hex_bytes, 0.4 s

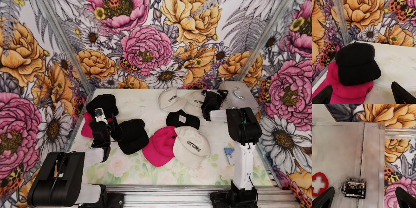R 449 662 619, 80 9 59, 7 -100 6, 93. L -295 648 445, -30 22 93, 95 2 31, 93. Camera 795, 0 76 64, 100 0 0

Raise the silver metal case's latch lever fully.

7FB7FE809800800800000800800800800800800000
